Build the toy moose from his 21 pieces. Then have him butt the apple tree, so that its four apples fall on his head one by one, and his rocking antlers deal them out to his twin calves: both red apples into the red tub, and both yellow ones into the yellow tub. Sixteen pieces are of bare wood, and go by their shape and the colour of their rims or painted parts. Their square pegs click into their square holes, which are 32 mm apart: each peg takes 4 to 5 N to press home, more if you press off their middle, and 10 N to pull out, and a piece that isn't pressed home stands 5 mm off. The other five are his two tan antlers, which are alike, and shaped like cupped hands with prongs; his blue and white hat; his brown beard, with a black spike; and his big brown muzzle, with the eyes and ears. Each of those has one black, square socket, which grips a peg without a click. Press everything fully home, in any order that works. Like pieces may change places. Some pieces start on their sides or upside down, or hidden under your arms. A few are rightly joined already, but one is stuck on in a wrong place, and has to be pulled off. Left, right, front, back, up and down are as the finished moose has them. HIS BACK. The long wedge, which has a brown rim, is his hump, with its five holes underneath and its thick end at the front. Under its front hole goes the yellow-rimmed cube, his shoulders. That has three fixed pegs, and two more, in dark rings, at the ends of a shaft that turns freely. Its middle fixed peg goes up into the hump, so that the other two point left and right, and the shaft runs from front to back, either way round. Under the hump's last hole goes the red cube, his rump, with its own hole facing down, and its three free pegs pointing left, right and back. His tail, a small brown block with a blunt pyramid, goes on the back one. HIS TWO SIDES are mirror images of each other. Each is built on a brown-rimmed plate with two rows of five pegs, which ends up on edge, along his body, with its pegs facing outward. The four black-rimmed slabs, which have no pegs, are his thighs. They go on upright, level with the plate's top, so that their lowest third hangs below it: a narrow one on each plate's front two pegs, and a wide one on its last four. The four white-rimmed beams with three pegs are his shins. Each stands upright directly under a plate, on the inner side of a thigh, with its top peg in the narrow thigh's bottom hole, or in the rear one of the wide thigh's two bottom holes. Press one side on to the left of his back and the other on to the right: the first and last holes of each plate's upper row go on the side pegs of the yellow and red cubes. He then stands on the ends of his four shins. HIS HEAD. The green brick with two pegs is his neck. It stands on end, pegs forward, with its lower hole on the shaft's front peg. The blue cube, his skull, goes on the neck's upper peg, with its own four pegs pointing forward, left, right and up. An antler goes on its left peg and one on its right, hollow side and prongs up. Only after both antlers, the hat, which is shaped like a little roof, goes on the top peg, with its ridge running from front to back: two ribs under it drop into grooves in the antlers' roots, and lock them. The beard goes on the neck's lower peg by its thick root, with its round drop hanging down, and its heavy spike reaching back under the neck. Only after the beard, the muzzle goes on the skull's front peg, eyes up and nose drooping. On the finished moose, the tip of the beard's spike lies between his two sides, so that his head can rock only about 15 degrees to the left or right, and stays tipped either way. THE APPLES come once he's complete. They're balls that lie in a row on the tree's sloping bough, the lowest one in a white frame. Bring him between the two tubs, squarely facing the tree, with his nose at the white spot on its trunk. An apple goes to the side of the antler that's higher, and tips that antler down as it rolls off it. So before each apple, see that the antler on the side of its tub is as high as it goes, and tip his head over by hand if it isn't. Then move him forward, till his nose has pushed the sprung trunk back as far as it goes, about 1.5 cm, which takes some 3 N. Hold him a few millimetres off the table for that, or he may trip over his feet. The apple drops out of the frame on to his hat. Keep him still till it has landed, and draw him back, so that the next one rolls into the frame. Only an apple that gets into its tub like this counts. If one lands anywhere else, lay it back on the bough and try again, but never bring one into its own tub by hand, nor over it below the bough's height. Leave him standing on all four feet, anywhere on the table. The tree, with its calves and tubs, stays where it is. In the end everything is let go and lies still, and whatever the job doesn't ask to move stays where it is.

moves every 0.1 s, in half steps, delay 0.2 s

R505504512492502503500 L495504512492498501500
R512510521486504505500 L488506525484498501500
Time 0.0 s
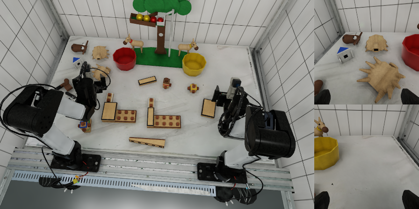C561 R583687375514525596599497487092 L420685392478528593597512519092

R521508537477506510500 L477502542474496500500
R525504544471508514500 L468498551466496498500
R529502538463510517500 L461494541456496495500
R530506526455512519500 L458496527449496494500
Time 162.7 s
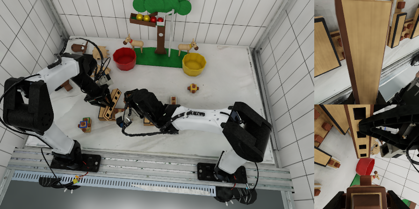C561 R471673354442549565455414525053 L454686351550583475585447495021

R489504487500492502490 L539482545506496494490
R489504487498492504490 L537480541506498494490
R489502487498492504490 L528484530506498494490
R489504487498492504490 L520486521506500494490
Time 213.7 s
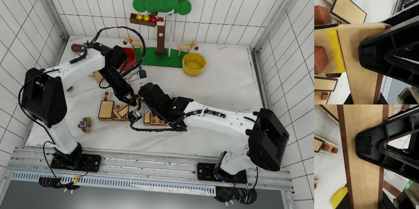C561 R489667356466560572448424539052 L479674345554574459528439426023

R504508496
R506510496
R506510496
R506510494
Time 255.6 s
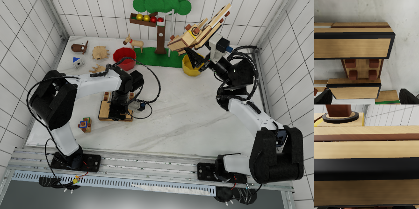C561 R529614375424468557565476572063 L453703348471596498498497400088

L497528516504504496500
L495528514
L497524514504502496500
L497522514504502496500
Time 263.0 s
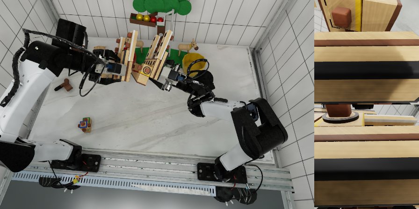C561 R493636362407476528536449578063 L471634355572565526482553417063

R498520496 L515456509517504489490
R500506496 L512460505515504489490
L510468501511504491490
R500498496 L508474497507502491490
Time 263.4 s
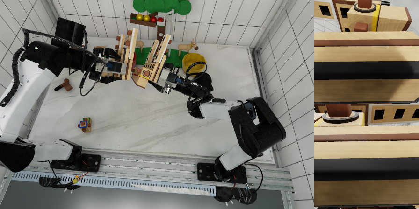C561 R493640362407478528535450579063 L471632357573562528483557419063

L508476495506502494490
L508478493506504494490
L508478493506504494490
L506478496506504494490
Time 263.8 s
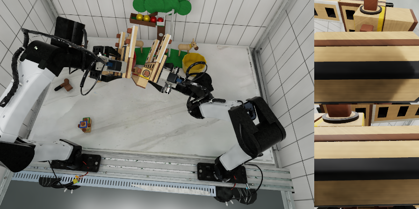C561 R493640362407478528535450579063 L472632357573562529483557420063

L506478496506504494490
L506478494506504494490
L506478494506504494490
L506478494506504494490
L506478496506504494490
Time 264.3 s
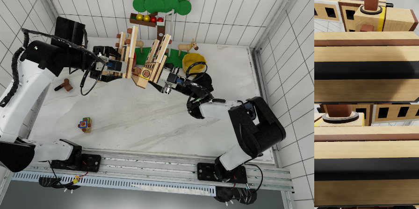C561 R493640362407478528536449579063 L472631357573561529483557420063

L506478496506504494490
L506480496506502494490
L504482496506502496490
L504482496506502496490
L504484494506502496490
L504484494506502496490
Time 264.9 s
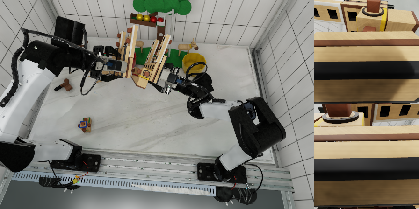C561 R493640362406478528535449579063 L472631357574561529484558420063

L504484496506502496490
L504484496504502496490
L504486494
L504486494
L504486494
L504486494
L504486494
L502486496
L502486496
L502490498
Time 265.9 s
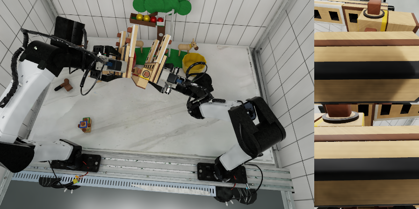C561 R493640362406478528535449579063 L472630357575560529484559421063

L500494500
L500494500
L500494500
L500494500
L500494500
L500494500
L500496500
hold
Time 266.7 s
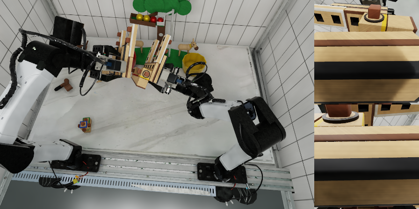C561 R493640362406478528535449579063 L472629357575559529484559421063

hold
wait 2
L507504508502500498490
L511508511502500496490
L513510511502500494490
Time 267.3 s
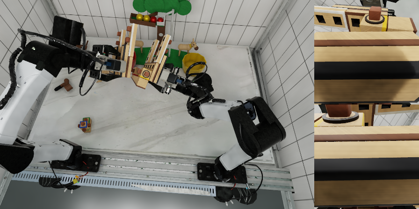C561 R493640362406478528535449579063 L473628357576558530484561422063

L513518511
L513524511496502500490
L513524511494502502490
L515526513492504505490
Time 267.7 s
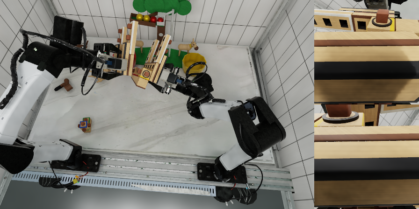C561 R493640362406478528535449579063 L474627358577555531486563423063

L515528517492504507490
L511524515494502504490
L507516510
L502512506
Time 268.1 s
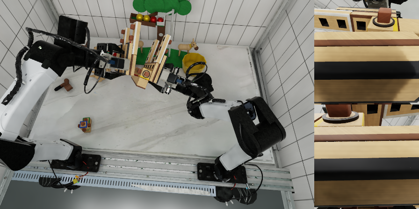C561 R493640362406478528535449579063 L476630360577557528484561422063

L502512506
L502512504
L502512504
L502512504
L502512506
L502512506
L502512506
L502512506
L502512506
L500512506
L498510504
L498508502
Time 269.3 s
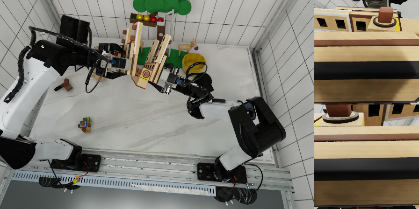C561 R493640362406478528535449579063 L477630360577557528484560422063

L498506502
L498506502
L498506502
L498506502
L498506502
L498506502
L498506502
L498506502
L498506500
L498504500
L502508500498502502490
L508512501
L512512499496504502490
L514510499496504502490
L510506499
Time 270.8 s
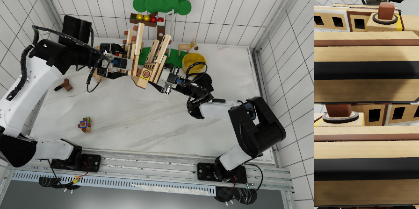C561 R493640362406478528535449579063 L478632360577558526482560422063

L506502500
L504498498
L504498498
L504498498
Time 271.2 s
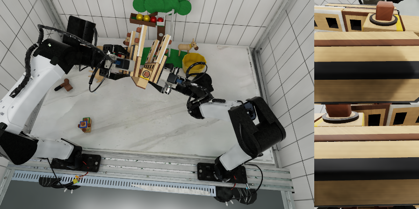C561 R493640362406478528535449579063 L479633360577559525481558421063

L504498498
hold
L502498498
L502498498
L502498498
L502498500
L500498504
L500498506
L501498510
L501498512
L501498514
L501500516
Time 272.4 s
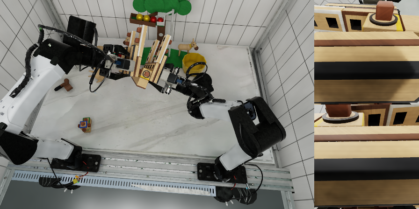C561 R493640362407478528536449578063 L479633361577559525481559422063

R498500496 L499500516
R496500496 L499500514
R496500494 L499502512
R496500494 L499502510
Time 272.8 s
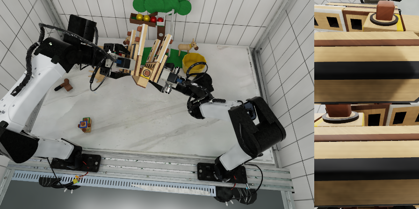C561 R493640363407478530537450578063 L479633362577559525480559422063

R495500492 L499502510
R495500492 L499502510
R495500492 L499500510
R495500492 L501500508
R495498490502494500490 L500500504
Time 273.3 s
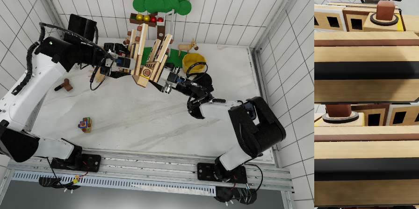C561 R494640363407478531538450578063 L479633362577559525480559422063

R495498490502494500490 L498500500
R495498490502494500490 L498500496
R495498490502494500490 L498500496
R495498490502494500490 L498500496
R495498490502494500490 L498500496
R495498490502494500490 L498500496
R495498492 L498500496
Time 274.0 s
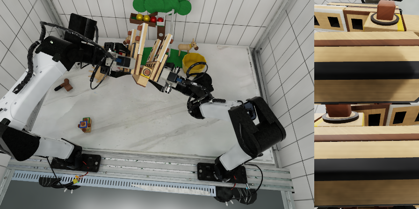C561 R493640363407478530537451579063 L479633362577559524480559422063

R496498494 L498500496
R498498494
R498496496
R498496496
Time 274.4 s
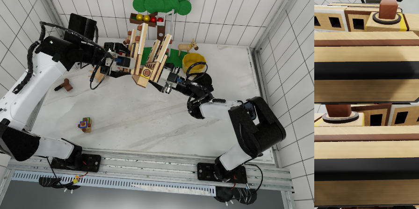C561 R493640362407478529536451579063 L479633362577559524480559422063

R498496498
R498496498
R498496500
R500496500
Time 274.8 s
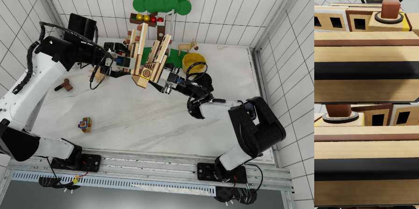C561 R493640362407479528535451580063 L479633362577558524480559422063

hold
R500496502
R500496502
R500496502
R498494498504500502490 L499504508498498500490
R498492494506498502490 L499508516496496500490
R498492496506498502490 L499508514
R498492496506498502490 L499508514
R495486488510496501490 L499510516498496502490
